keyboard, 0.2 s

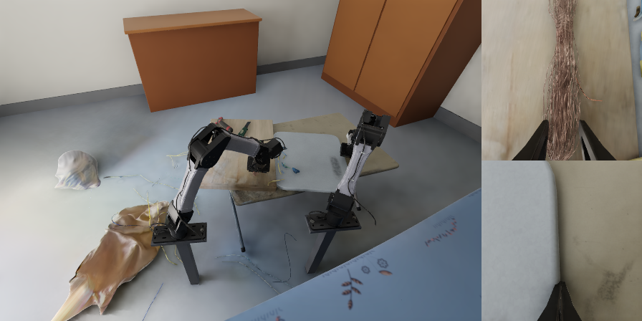R 571 862 972, 1 84 54, 98 9 -15, 0. L 79 811 818, -5 83 55, 100 8 -4, 36. Camera 853, 0 68 73, 100 0 0

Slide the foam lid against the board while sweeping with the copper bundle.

R> d10 r17 s5 z13 L> f13 x36
